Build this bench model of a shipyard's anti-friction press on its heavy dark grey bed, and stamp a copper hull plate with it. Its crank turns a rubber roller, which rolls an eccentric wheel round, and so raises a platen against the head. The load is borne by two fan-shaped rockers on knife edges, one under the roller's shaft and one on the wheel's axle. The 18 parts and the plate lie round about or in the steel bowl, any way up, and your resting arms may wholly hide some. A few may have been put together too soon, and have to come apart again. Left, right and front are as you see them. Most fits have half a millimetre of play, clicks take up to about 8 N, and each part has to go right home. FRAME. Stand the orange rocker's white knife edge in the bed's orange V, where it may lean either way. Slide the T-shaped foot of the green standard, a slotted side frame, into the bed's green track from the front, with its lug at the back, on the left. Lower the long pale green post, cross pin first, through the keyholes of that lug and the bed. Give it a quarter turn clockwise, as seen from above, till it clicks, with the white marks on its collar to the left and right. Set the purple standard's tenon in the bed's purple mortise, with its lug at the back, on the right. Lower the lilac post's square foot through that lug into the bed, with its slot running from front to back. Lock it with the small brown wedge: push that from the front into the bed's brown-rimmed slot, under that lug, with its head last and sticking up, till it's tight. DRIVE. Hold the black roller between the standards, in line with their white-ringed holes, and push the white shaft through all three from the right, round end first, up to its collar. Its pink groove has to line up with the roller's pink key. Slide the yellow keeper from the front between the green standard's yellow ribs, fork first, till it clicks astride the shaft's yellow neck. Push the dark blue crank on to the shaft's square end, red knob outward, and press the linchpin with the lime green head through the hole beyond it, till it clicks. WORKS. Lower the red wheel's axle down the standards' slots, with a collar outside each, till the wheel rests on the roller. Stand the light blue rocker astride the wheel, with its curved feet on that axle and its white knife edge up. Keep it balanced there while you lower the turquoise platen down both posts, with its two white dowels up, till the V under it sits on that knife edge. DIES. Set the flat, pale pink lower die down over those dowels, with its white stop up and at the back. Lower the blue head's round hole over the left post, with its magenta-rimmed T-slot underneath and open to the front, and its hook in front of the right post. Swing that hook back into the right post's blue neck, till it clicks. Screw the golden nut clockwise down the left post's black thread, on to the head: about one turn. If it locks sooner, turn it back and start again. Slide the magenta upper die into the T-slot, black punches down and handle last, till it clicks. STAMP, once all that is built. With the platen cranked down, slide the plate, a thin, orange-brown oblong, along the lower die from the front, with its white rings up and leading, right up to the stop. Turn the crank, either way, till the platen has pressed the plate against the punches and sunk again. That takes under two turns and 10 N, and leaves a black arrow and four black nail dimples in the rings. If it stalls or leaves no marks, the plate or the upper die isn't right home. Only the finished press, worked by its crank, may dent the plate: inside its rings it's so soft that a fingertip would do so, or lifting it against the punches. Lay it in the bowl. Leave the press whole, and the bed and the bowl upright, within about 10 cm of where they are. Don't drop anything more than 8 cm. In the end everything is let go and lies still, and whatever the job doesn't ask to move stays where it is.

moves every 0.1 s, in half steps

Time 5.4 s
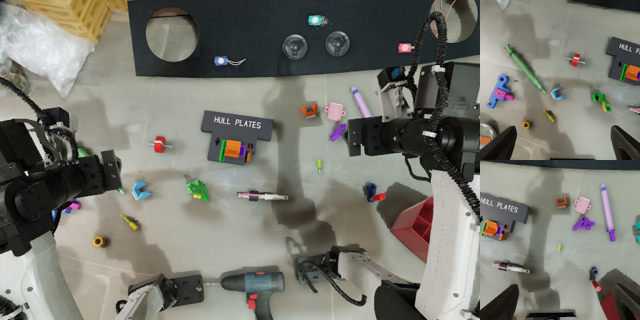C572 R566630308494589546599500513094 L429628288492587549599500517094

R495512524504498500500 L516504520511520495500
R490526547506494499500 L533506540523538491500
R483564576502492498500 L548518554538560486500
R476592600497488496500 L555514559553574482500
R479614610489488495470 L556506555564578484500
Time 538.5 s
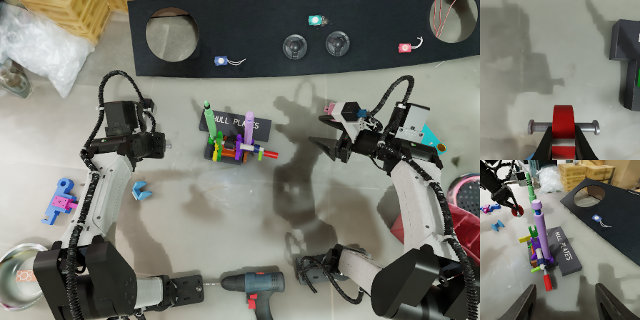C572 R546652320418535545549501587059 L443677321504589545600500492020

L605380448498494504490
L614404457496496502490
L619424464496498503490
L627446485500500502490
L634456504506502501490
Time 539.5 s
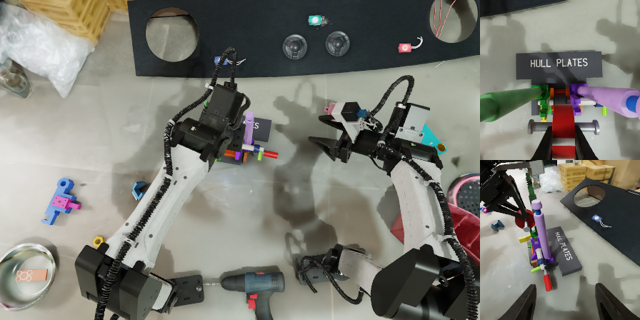C572 R546652320418535545549501587059 L493662323512587548598498480020

L502548531508494503490
L496552514502496504490
L495552507499496506490
L495544507499496506490
L495536507499498506490
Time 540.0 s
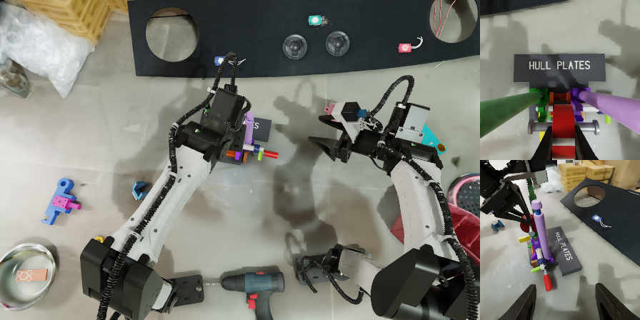C572 R546652320418535545549501587059 L493666324511586549598498481020

L495532509501498506490
L495532509499498506490
L495532507499498506490
L495530507499498506490
L495528505499498506490
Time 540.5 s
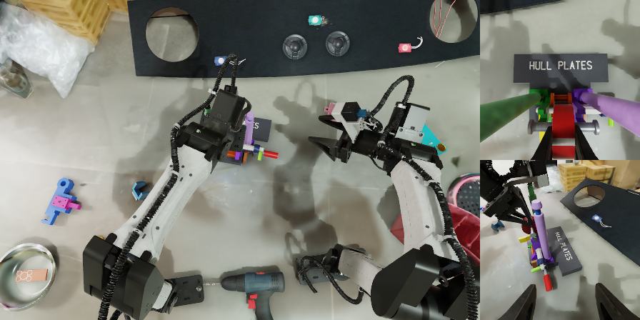C572 R546652320418535545549501587059 L492668325510587549598499481020

L497518506
L500504504
hold
hold
hold
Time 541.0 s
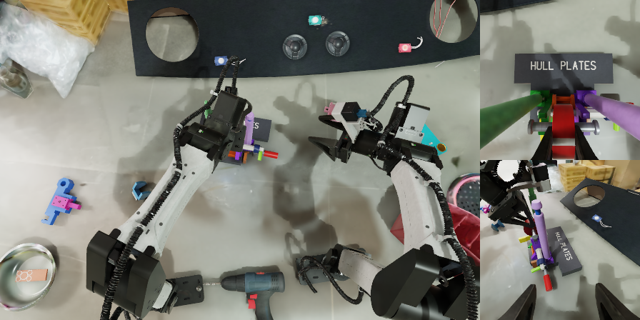C572 R546652320418535545549501587059 L492670325508587549598501482020

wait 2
L500500500
L500502500502500498490
L500504500
L500506500
L500504500
L502502502
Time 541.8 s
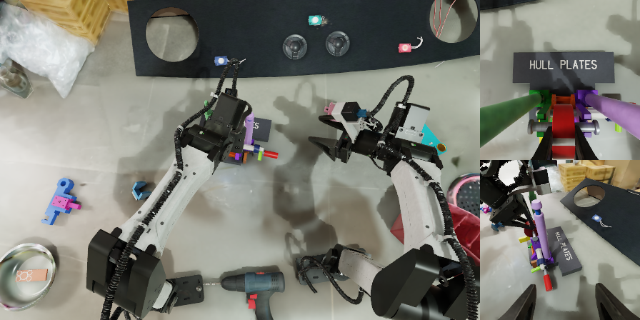C572 R546652320418535545549501587059 L492672325508587549598501482020

L500506502
L500506502
L500508500
L500508500
L498512498498500500490
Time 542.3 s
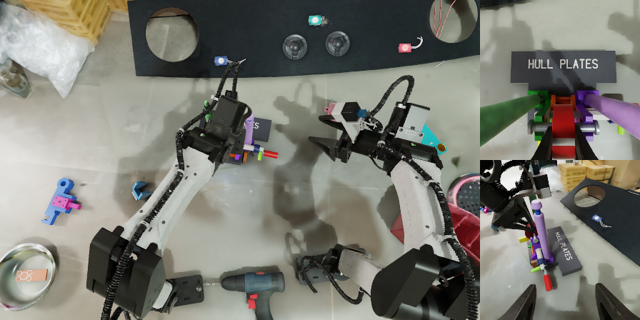C572 R546652320418535545549501587059 L492674325508586550598501482020

L498512496
L497518494496500502490
L497524494494500501490
L497528492494500501490
L495534489492500501490
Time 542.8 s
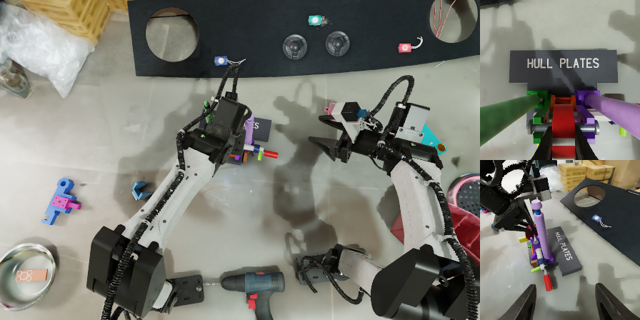C572 R546652320418535545549501587059 L492675325508586550598501482020

L495532489492500501490
L495524491492500501490
L495520489492500501490
L495518489492500501490
L495518489492500501490
L495518489492500501490
L495518489494500501490
L495518489494500501490
L495518489494500501490
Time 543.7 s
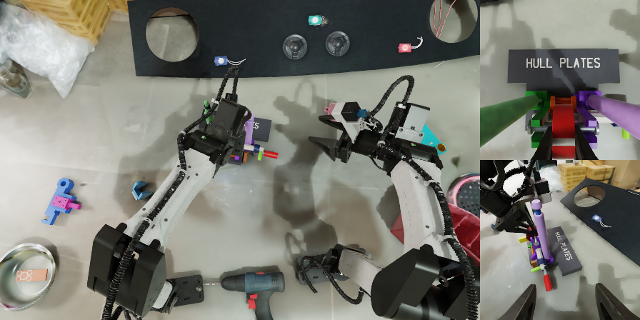C572 R546652320418535545549501587059 L492676325508586550598501482020

L495518489492500501490
L497516490492500501490
L497516490494500503490
L497516490494500503490
L499510494496500502490
L498502498500500502490
L500502498500500502514
L500502498498500502510
L498502498498500500508
L502484504
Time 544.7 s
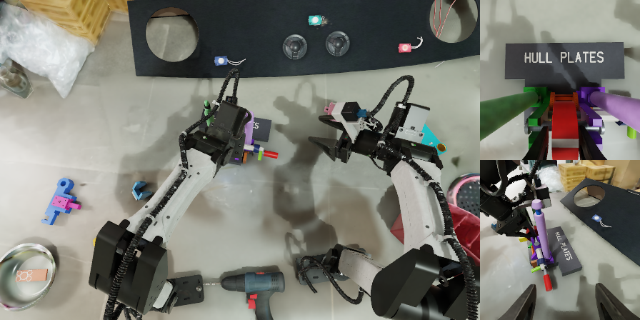C572 R546652320418535545549501587059 L492679324507588547598501482030

L503482506
L503480506
L499474494502500500500
L494466483500498502500
L493448473
L494428467
L498410480511500495500
